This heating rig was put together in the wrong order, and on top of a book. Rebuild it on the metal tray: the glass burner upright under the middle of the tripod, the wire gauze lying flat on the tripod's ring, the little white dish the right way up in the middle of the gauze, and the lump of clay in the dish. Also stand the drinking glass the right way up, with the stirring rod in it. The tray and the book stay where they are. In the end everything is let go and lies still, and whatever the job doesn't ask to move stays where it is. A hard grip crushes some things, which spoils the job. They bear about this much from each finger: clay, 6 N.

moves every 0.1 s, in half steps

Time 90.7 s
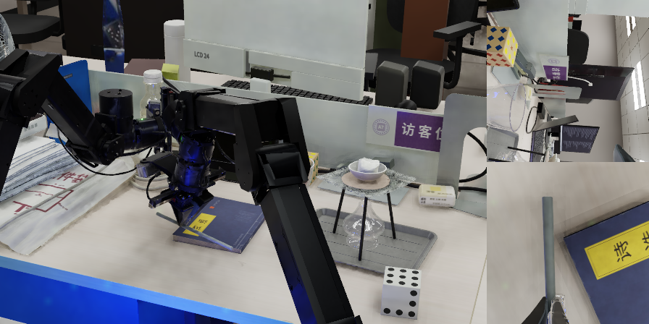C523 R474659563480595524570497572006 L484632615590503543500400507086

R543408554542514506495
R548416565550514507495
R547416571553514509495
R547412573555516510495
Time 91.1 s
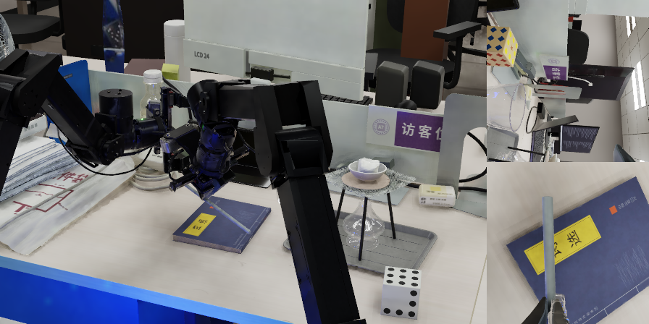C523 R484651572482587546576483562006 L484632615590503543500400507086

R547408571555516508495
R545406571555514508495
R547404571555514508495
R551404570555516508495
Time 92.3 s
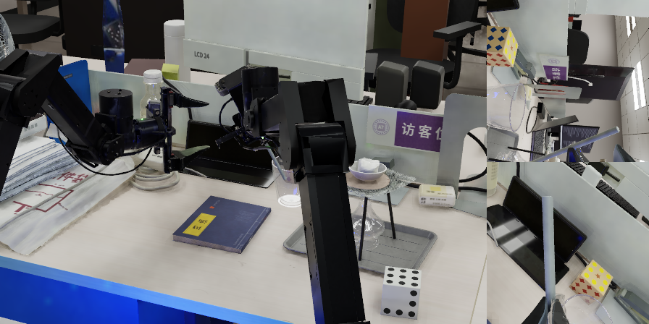C523 R506627606495534594589459520006 L484632615590503543500400507086

R520428549532508504495
R520430547532508504495
R522424560536510505495
R526428562536510503495
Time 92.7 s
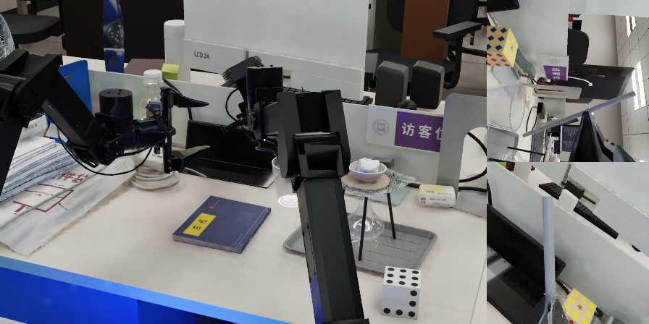C523 R510623617499520598590458510006 L484632615590503543500400507086

R526452548532510502495
R523470537530508504495
R518496519524506503495
R514512504518504502495
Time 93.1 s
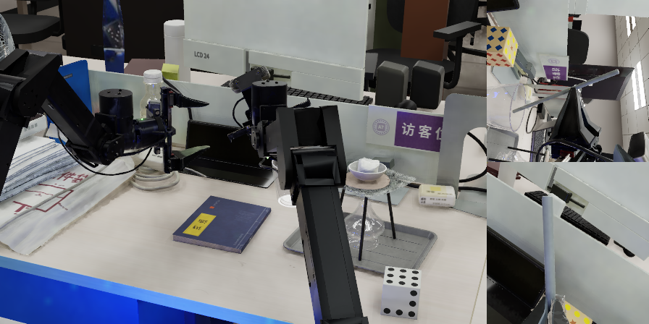C523 R513630622502512599591458503006 L484632615590503543500400507086

R508494497516502502495
R508494497514502502495
R508492497516502500495
R508496499514500500495
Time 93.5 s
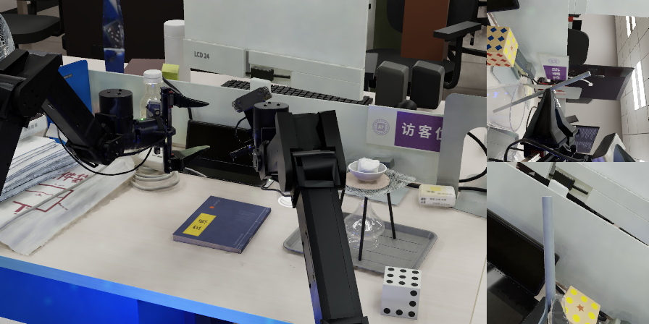C523 R514639621503512599591458502006 L484632615590503543500400507086

R506486501514500502495
R506474501514500502495
R502470500514500502495
R502474502514500502495
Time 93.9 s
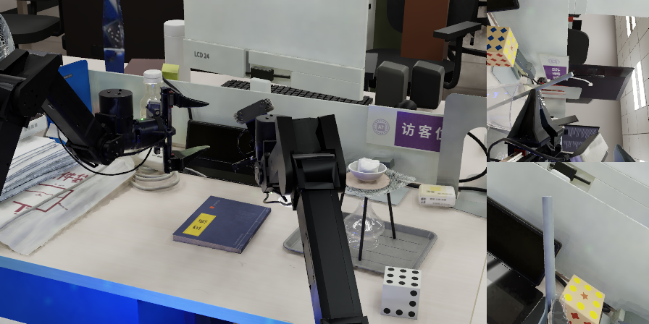C523 R515644621503511599591458502006 L484632615590503543500400507086

R502474502512500502495
R502470502512500502495
R502470502512500502495
R502474502512500502495
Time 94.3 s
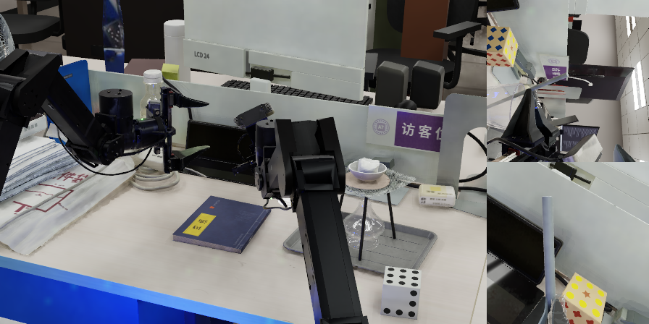C523 R515645621503509600591458501006 L484632615590503543500400507086

R502480502510500501495
R502480502508500501495
R504480501
R504480501
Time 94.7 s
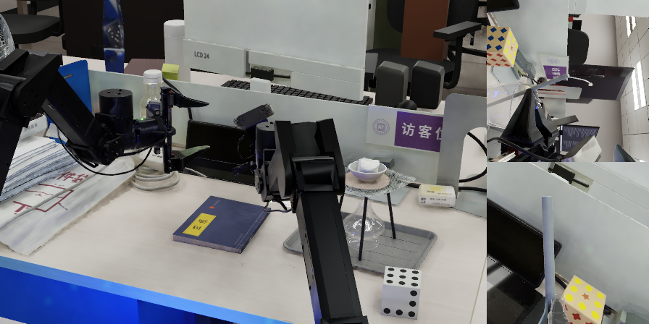C523 R515644621503507600591458500006 L484632615590503543500400507086

R502482502
R504482503
R504480501
R502482500
R502484502
R502484500
R502486500
R500486500
